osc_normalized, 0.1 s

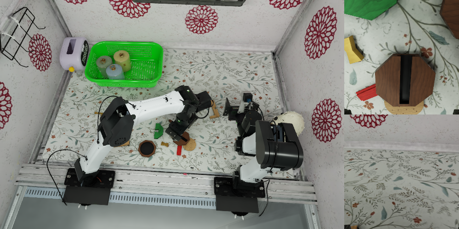R 355 -304 118, 98 6 -18, 7 -100 1, 93. L 209 -60 73, -7 4 -100, 82 -56 -8, 93. Camera -164 -44 912, 48 3 -88, 6 -100 0

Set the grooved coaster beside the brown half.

[0.000, 0.000, 0.000, 0.000, 0.000, 0.000, -1.00, 0.006, -0.011, -0.051, -0.022, 0.031, -0.001, -0.99]
